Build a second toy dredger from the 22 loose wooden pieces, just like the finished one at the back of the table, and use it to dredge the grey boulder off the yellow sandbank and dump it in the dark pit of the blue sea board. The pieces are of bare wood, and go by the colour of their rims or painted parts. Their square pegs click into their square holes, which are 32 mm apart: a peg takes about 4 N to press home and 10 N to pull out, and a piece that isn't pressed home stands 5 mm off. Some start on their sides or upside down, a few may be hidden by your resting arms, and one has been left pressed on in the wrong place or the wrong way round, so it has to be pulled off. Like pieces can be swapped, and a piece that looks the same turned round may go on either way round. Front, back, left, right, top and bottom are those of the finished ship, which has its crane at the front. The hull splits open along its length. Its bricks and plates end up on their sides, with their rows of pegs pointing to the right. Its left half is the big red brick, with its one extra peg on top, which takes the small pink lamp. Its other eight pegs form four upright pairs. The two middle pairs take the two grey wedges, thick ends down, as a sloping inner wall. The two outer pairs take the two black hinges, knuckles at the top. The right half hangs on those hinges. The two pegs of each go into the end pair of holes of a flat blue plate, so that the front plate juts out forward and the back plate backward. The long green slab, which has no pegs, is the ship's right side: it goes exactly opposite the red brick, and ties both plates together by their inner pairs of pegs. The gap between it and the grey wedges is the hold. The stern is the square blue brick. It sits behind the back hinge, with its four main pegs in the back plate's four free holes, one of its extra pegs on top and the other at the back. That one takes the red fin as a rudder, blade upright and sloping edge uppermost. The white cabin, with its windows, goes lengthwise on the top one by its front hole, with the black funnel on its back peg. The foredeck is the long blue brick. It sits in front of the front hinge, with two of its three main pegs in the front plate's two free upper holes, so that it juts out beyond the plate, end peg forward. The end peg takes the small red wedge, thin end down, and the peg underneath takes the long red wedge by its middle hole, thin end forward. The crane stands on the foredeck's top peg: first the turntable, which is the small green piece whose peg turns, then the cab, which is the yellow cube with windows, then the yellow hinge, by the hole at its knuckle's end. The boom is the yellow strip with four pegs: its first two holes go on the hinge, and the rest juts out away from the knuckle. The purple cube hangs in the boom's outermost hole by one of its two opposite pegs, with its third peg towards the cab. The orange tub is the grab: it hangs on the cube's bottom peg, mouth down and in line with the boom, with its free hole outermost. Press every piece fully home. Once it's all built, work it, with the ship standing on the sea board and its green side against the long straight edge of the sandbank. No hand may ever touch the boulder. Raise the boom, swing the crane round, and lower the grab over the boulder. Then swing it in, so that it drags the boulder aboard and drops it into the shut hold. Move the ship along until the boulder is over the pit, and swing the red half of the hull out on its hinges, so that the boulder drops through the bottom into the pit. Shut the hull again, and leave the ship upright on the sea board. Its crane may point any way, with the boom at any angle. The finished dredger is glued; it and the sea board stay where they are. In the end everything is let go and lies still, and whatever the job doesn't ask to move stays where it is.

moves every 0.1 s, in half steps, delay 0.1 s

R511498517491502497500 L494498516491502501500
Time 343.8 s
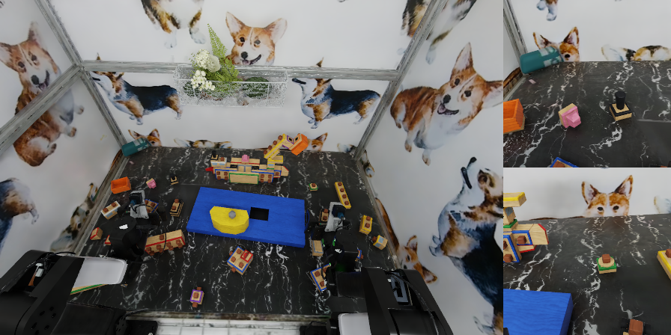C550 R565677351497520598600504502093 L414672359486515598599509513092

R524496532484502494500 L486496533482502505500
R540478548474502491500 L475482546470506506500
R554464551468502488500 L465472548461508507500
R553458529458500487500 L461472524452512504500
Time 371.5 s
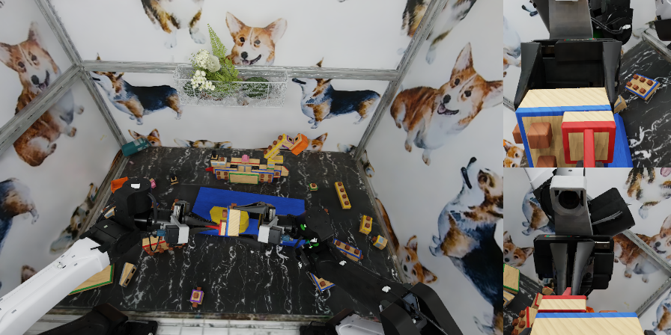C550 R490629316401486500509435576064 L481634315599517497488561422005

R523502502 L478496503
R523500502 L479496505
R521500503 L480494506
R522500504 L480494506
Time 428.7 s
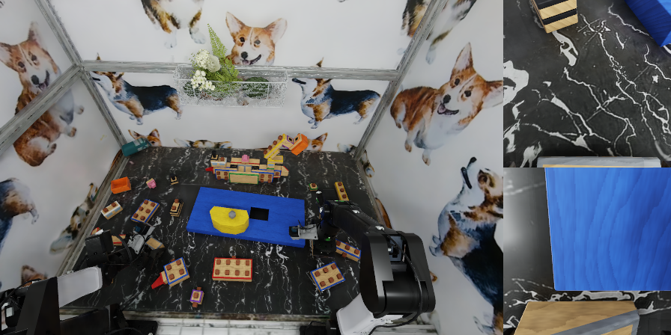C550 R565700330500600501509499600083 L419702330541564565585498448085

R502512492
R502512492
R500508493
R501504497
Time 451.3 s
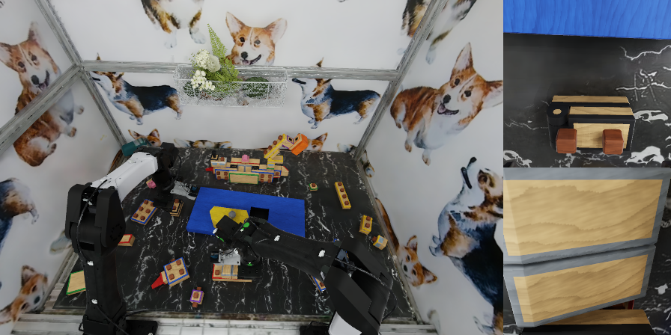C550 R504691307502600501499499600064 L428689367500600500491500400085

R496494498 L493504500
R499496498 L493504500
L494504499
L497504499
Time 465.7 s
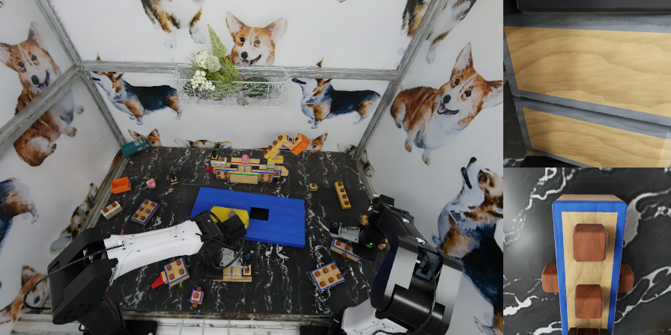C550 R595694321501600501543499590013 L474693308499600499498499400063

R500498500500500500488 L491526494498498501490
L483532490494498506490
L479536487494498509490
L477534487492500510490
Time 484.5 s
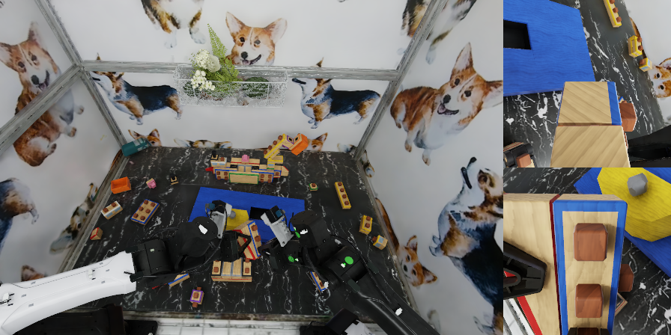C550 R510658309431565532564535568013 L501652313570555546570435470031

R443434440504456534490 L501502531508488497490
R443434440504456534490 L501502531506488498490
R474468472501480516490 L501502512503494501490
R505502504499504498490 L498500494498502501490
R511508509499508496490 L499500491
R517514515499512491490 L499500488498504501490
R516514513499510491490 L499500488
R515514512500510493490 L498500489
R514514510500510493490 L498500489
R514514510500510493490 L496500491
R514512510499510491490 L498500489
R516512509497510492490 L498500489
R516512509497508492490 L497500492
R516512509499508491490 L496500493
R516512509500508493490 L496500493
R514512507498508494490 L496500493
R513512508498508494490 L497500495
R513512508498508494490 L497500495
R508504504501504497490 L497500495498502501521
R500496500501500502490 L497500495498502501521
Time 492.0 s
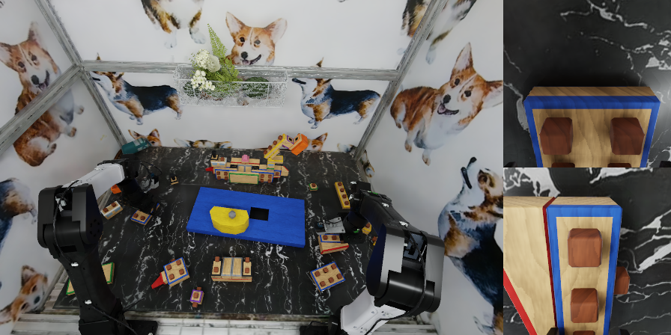C550 R586694334502600503498497600035 L400699362499600500595501468083

R503498498 L503522493
L503522493
L502522492
R500498507 L503520493
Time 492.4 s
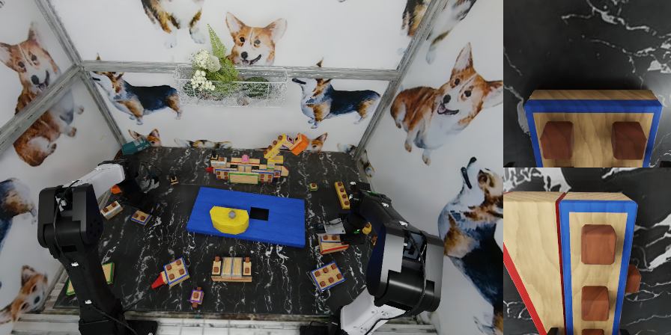C550 R587694333504600500498500600035 L400700362499600500595501468083

R500498507 L502512496
R500498507 L502504499
R500498507
R500498507
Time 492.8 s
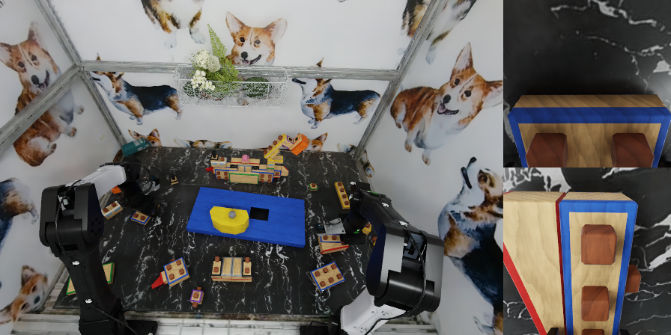C550 R587694333504600500498500600035 L400702361500600498595500468083

R500498507
R500498507
R500498507
R500498507
R499498506
R501498504
hold
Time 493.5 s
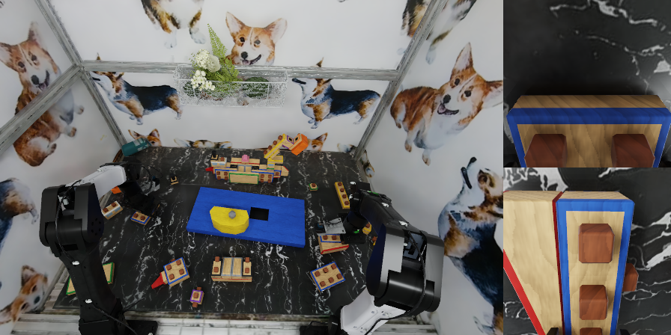C550 R587694334504600501498499600035 L400702361500600498595500468083

hold
hold
L501498502502500499460
L501498502502500499460
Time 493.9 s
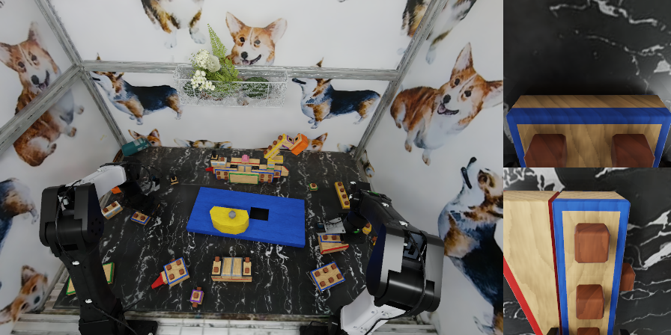C550 R587694334504600501498499600035 L400702361500600498595500468073

L501498502502500499460
L501498502502500499460
L501498502502500499460
L501498502502500499460
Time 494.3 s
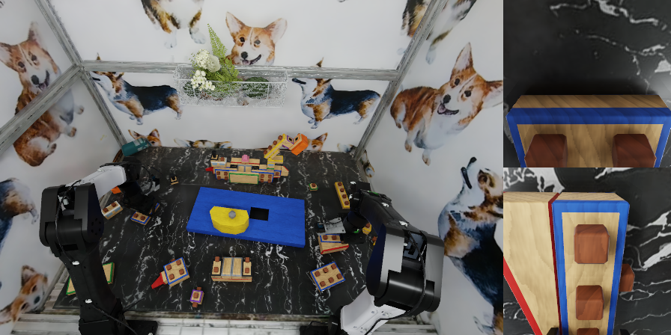C550 R587694334503600501498499600035 L400702361500600498595500468063

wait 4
R499470498 L504466499
R497440499 L508432497
R493406493504518502500 L544412483500512500490
R488386482511538505500 L578398472504522502490
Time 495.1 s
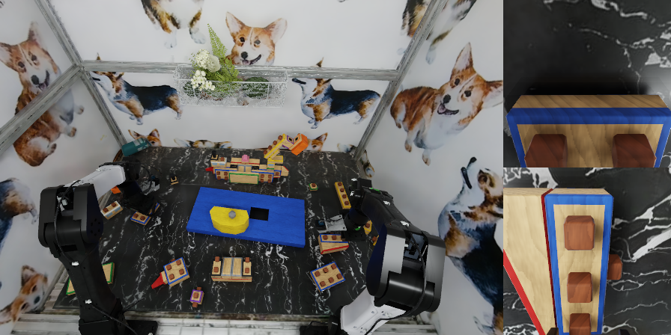C550 R587690336504600503499497600035 L401700360501600498595498468063

R478394464515572512500 L610408448502532503490
R470412455520598518500 L628426428499538503490
R466438453521616527500 L623450400492538503490
R467456455523624530500 L614462390492538503490
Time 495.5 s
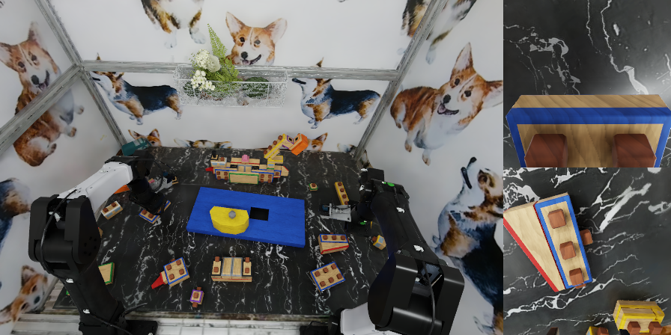C550 R585673334503599515530485594035 L418686353501600502587500451063

R467472455521628539500 L603470377493540504490
R468478459522628543500 L597470372498542504490
R472482469522618543500 L581478366498542504490
R477484477521606541500 L566484366501542504490
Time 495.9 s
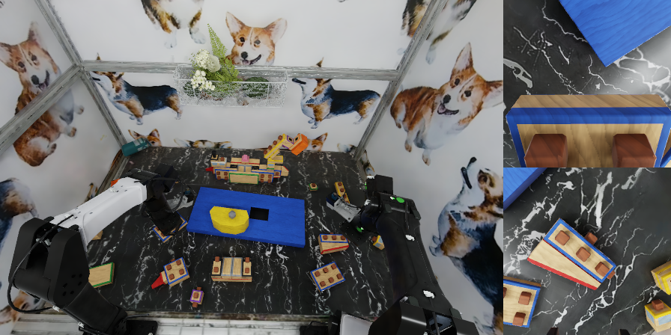C550 R579666326499596526579484559035 L436682333501600499572499430063

R485490488518584534500 L546494372499540506490
R489494495515566529500 L534502378499538506490
R496500501510542518500 L515512415501526504490
R501502504507526510500 L505520446501516504490
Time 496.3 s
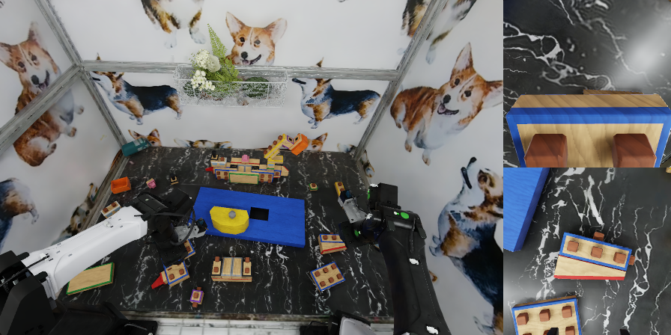C550 R575664323497594534597495523035 L445682311501600499552498414063

R502502506506514506500 L498514479501504504490
R502504506507508503500 L500506500
R503504505506506501500 L503498508
R503504505504504499500 L502496506
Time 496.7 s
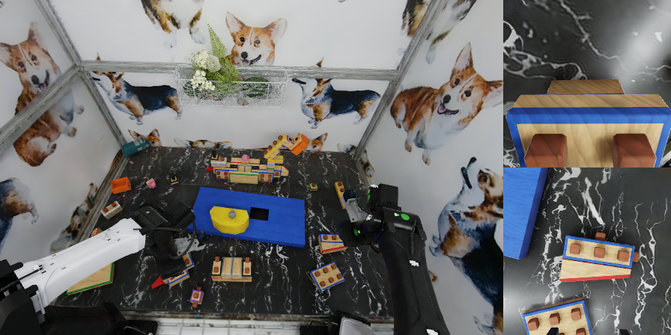C550 R575664323496594535599498515035 L444684306500600497548497412063

R503500505 L501496504
R503500505 L501496504
L499496506
L499496506
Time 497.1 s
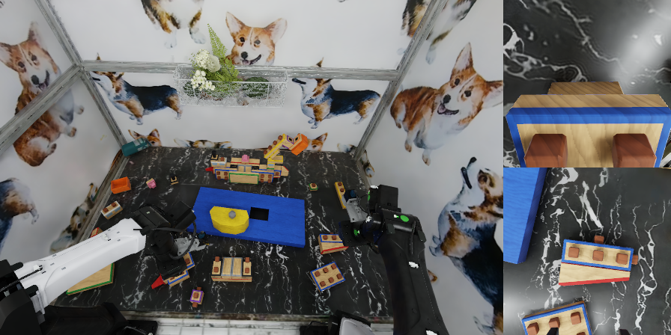C550 R575664324497593537599498514035 L445684306500600497548498413063

L499496506
L501496504
L501496504
L501498504
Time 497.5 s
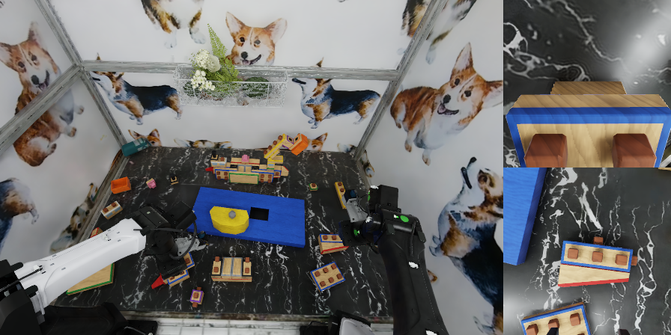C550 R575664324497593537599498514035 L445684307499600499549499413063

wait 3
L499506498
L499512496
L499522496
L497530495
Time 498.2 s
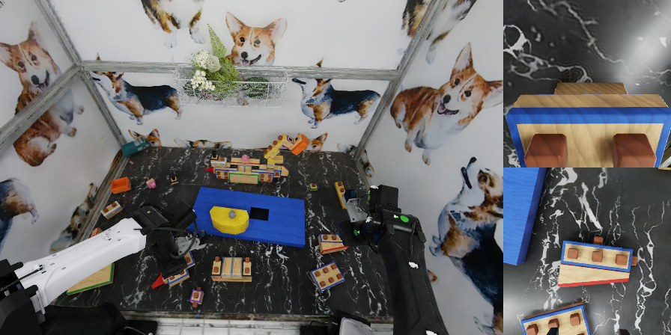C550 R575664324497593537599498514035 L445684307499600499549500413063

L496536493
L498528494
L499524496
L499524496
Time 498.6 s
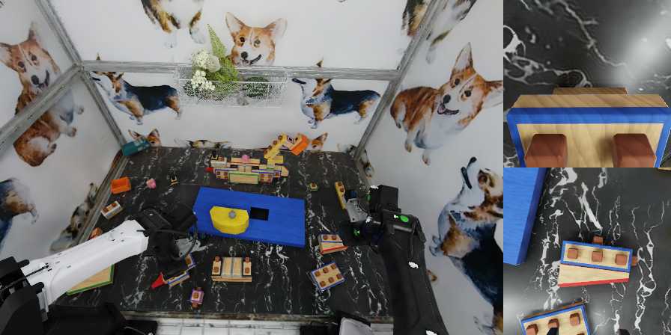C550 R575664324497593537599498514035 L445687307499600499549500413063

L498528494
L497528492
L498526494
L498522494
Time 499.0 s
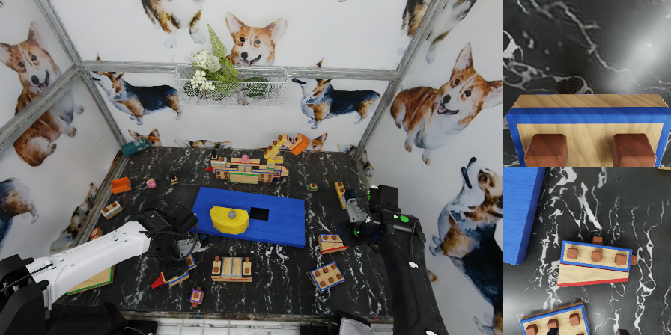C550 R575664324497593537599498514035 L445689307499600499549500413063

L497518495
L497514492
L496512491
L494512492
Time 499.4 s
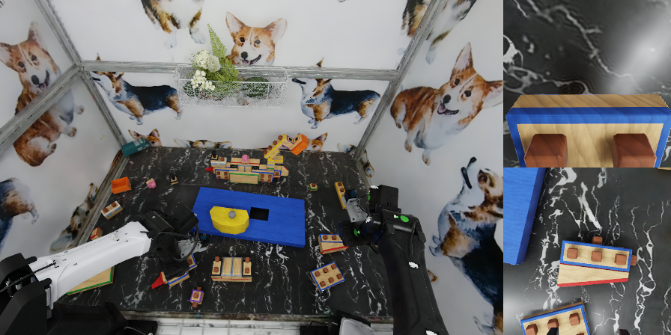C550 R575664324497593537599498514035 L445690308499600500549500413063

L493512490
L496510491
L499506496
hold
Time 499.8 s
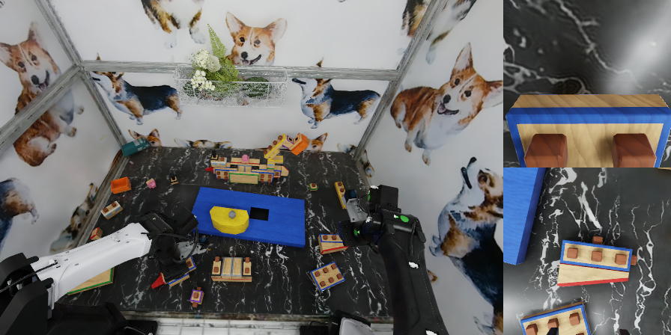C550 R575664324497593537599498514035 L444691306498600498549499413063

hold
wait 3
L498506497497500502490
L497514495493500504490
L496514493493500504490
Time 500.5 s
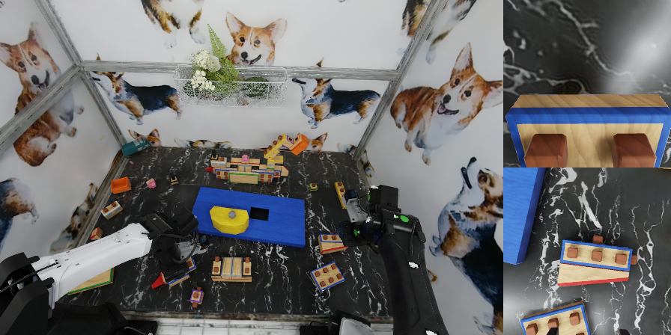C550 R575664324497593537599498514035 L445692307498600499549499413063

L496516493492500506490
L494528492493500504490
L493540490496502501490
L490546482492502503490
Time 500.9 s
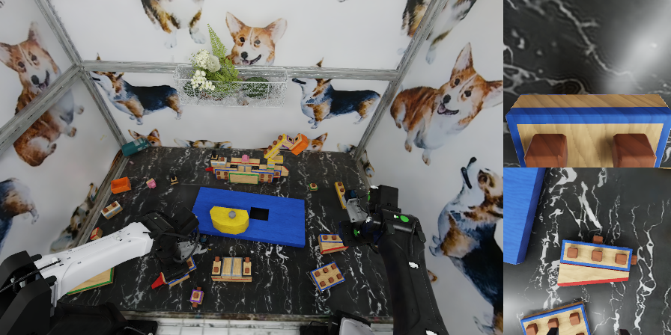C550 R575664324497593537599498514035 L445692307498600498549499413063

L488552479491502504490
L487554477487500506490
L481546472484500508490
L478544467482500510490
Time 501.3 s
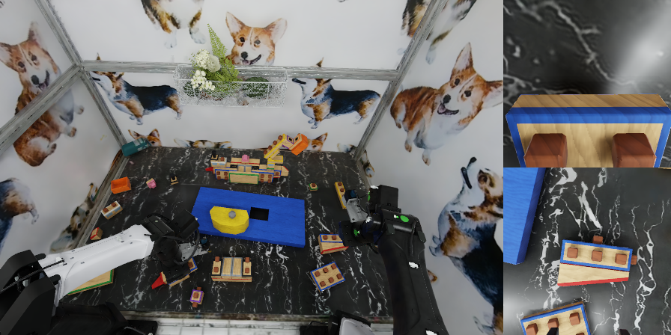C550 R575664324497593537599498514035 L445694307499600499549500413063

L475548464481500511490
L475550464481500511490
L475548464482500510490
L477548465482500510490
L477548465482500510490
L477548465482500510490
L477548465482500510490
L478548464482500510490
L478548464482500510490
L477548465482500510490
L477548465482500510490
R493512493497478492540 L490520485493500504490
R487524485492456484540 L504490507503500498490
R477540472486422476530 L504462507
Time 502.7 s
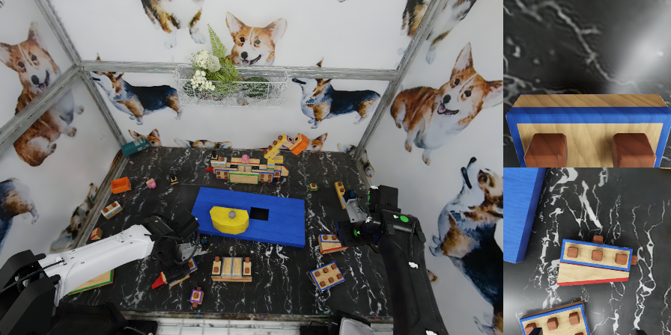C550 R575665323497593536598497517064 L445694307499600499549500413063

R471548464483398468510 L504436502500502500490
R468552456481382465505 L536404507502528499490
R470552452481374465500 L569384509503554498490
R474548450480368467500 L589396500502574499490
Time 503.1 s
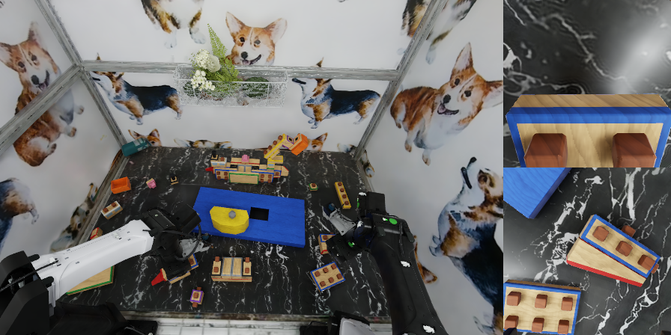C550 R572673318495597525580488559083 L449686308500600500544500410063

R475548449482366469500 L590424490496584505490
R478546445480364475500 L558468482494566509490
R479544444480364477500 L534494482494548509490
R484536448480376482500 L508500487496526505490
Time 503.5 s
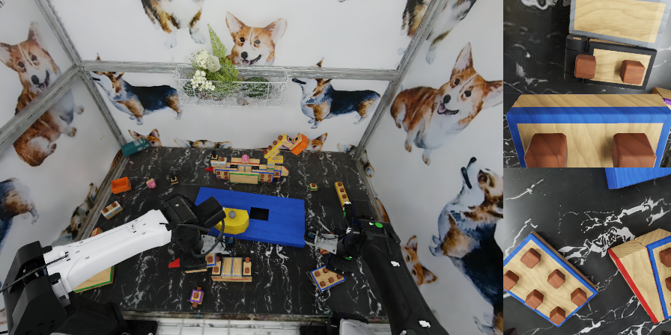C550 R569681311496599513527488596083 L464676309501600501509501400063

R486530451481388486500 L502494496498516501490
R491522458483412490500 L501488502500510500490
R494518463486430493500 L501488502502506499490
R495512472489454495500 L501488502
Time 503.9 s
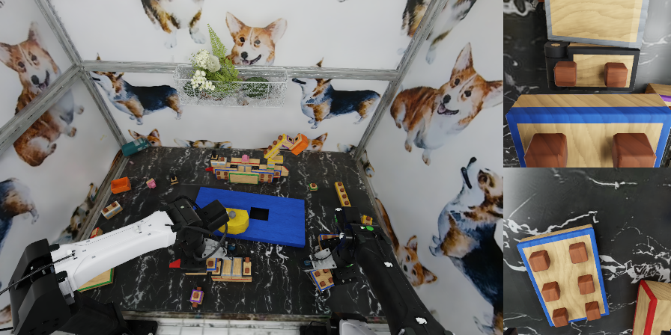C550 R567685307499600505477495597083 L464677308499600499501499400063

R497506478492472498500 L502488503
R498502482494484499500 L502488503
R497500485494488499500 L502490503
R497500485494492499500 L501494502
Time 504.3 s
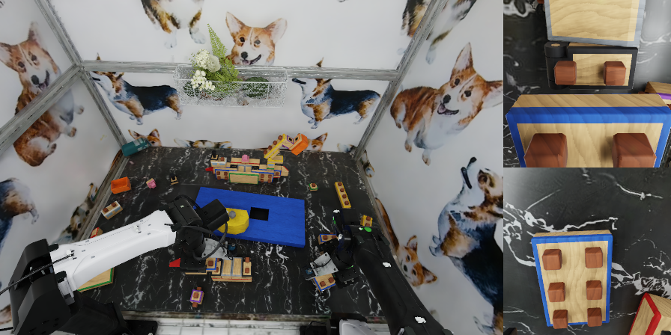C550 R567686306500600503464497593083 L464676308499600499500499400063

R497502485493494500500
R497502485493496500500
R497502488
R497500492
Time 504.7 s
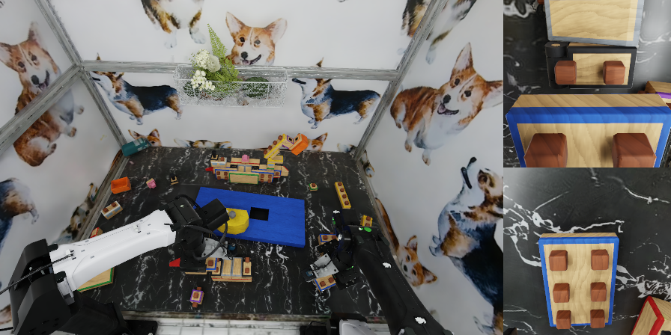C550 R567686305500600502462498592083 L464676308499600499499499400063

R499500496
hold
hold
hold
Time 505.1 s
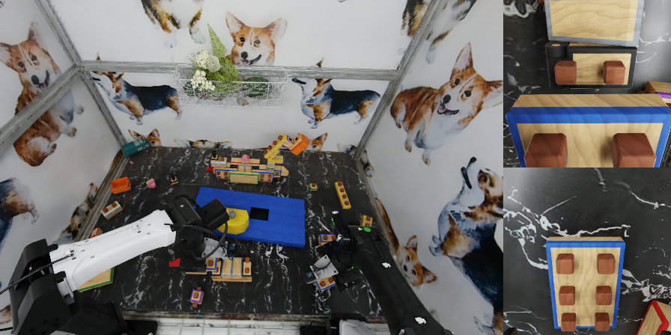C550 R567686304500600500461500592083 L464676308499600499499499400063

hold
R501524502 L500504500
R501546502 L502512499501500502490
R501544502 L502512499
R501542512 L501520497
R502536521509500499500 L502528499
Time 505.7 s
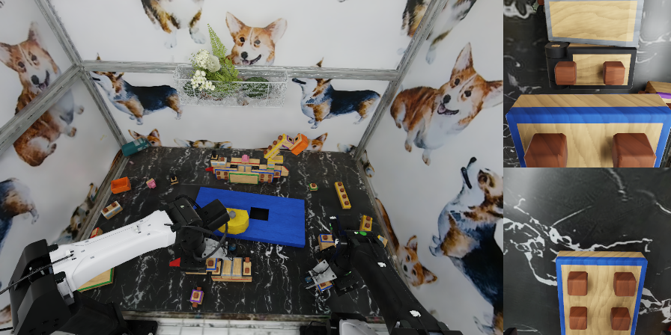C550 R567692301500600497461503592083 L464676308499600500499500400063

R502540518507500500500 L501534497
R501534516507500500500 L499534496
R501528519507500500500 L502534496
R501524519507500500500 L503532498
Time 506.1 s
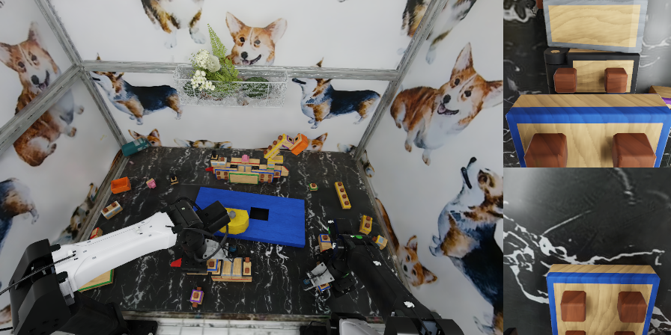C550 R567697301500600497461502592083 L465678308500600501498501400063

R500522517507500500500 L505532497
R500522514507500500500 L502534496496498505490
R499520513 L501536494494498506490
R501514512 L498534494494498506490
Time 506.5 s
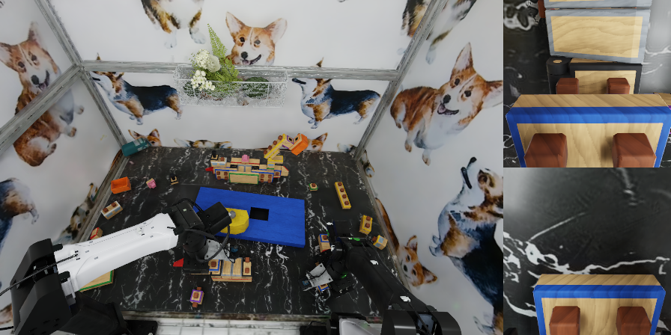C550 R567701302500600499461501592083 L466679308501600502498502400063

R501508512 L497534495494498506490
R501504512 L497532495494498506490
R500504510 L496532493494498506490
R500504507 L496530493494498506490
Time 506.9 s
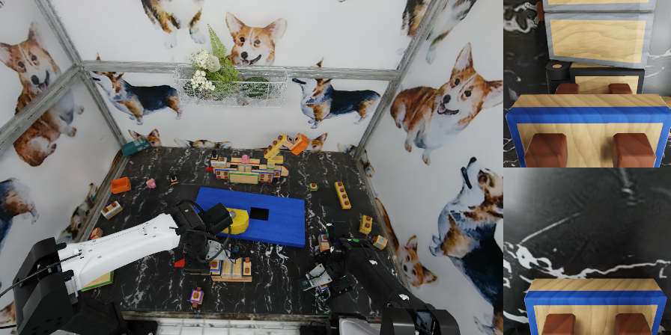C550 R567702303500600500461500592083 L467680308501600502498502400063

R499502506 L496528493496498505490
L496526493496498505490
L496526493494498506490
L495522496496498505490
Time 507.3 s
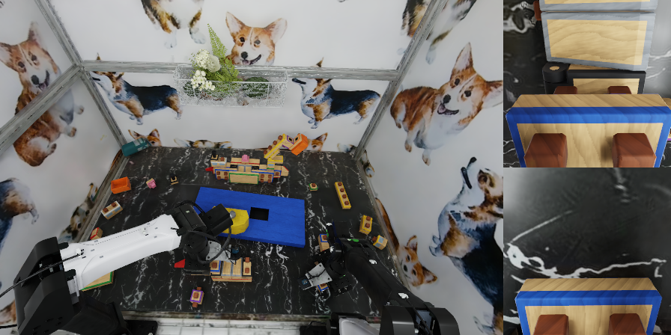C550 R567702303500600501461499592083 L466681308500600501498501400063

L496512498
L498504497
L499500498
hold
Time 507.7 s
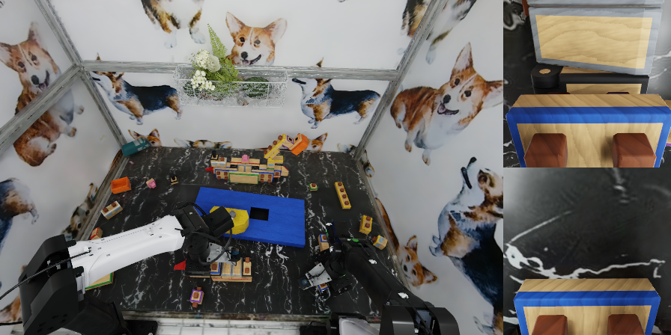C550 R567702304500600501461499592083 L466684308498600500499500400063

hold
hold
R500500500498500501460 L500498500
R500500500500500500460 L503500501499500498490
R500500500500500500460
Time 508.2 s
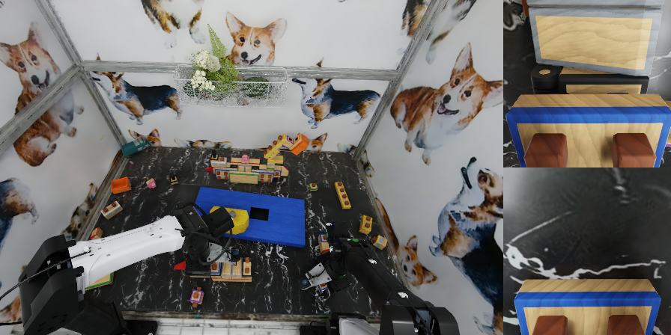C550 R567702303500600501461499592064 L466684308498600500499500400063

R500500500500500500460
R500500500500500500460
R500500500500500500460
hold
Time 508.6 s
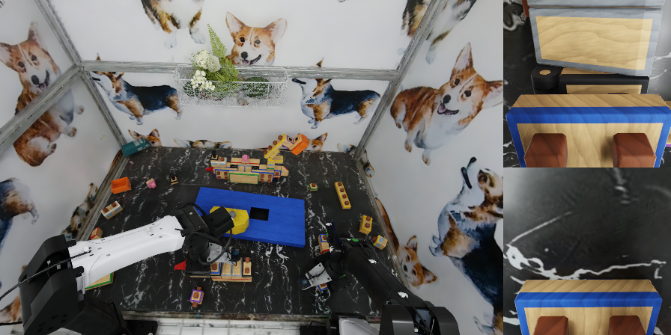C550 R567702303500600501461499592063 L466684308498600500499500400063

hold
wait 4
L500508500498502501490
L500516500496502505490
L499518498494502506490
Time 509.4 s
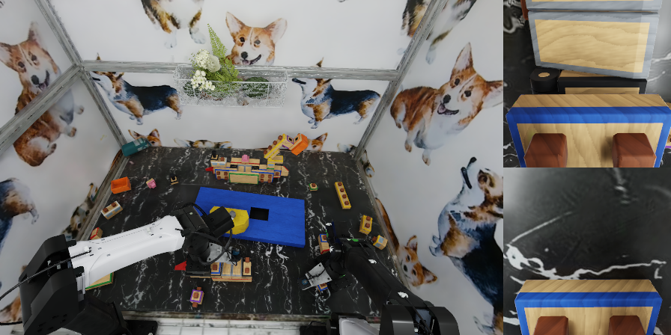C550 R567702303500600501461499592063 L467684308499600499499499400063

L498518497494502506490
L492518496
L486528493499502506490
L476536490495502511490
